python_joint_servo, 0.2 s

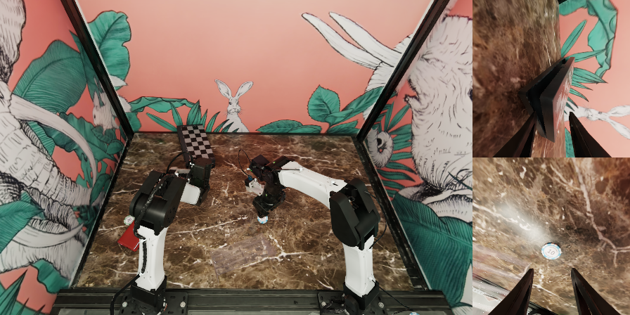R joints 38 117 92 -65 -6 -4, 294 -56 60, -8 7 -99, 65 -75 -11, 55. L joints -18 121 57 36 -34 -95, 512 234 59, 88 30 -38, 41 -6 91, 46. Camera -124 67 878, 64 -1 -77, 0 -100 2
right.servo_j([0.665, 2.048, 1.598, -1.135, -0.107, -0.068])
right.gripper.move(0.055)
left.servo_j([-0.315, 2.104, 1.004, 0.637, -0.594, -1.650])
left.gripper.move(0.046)

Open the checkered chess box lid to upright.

left.servo_j([-0.287, 2.141, 1.068, 0.599, -0.571, -1.636])
